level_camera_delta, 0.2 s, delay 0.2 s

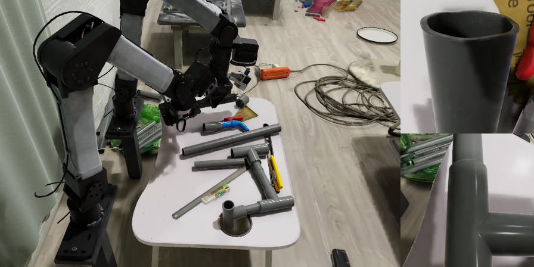R -67 580 793, -13 73 68, 91 -18 38, 33. L 39 592 875, -13 99 -2, 37 3 -93, 26. Camera 653, 0 64 77, 100 0 0

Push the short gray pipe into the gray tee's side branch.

R507494504502503497467 L488497499498497502474
